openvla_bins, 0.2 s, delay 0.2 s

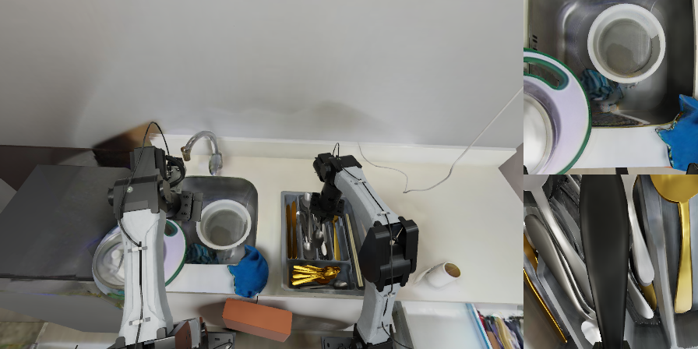R 195 151 852, -6 70 71, 96 25 -16, 10. L -211 88 669, 0 23 97, 100 4 -1, 92. Camera 877, 3 -63 -78

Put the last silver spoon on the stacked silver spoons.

119 139 134 127 119 116 0 128 128 128 128 128 128 255
